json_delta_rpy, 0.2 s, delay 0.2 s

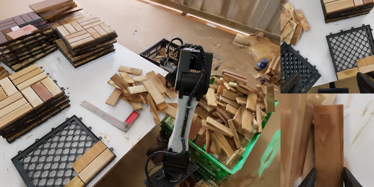R 350 -513 50, 36 7 -93, 15 -99 -2, 45. L 275 266 303, 45 -3 -89, -2 -100 2, 94. Camera -124 -1 727, 55 -37 -74, -55 -83 0

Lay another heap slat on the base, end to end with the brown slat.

{"right": {"position": {"x": 0.4, "y": -0.6, "z": 47.0}, "rotation": {"roll": 0.1, "pitch": 0.2, "yaw": 1.0}, "grip": 0.34}}
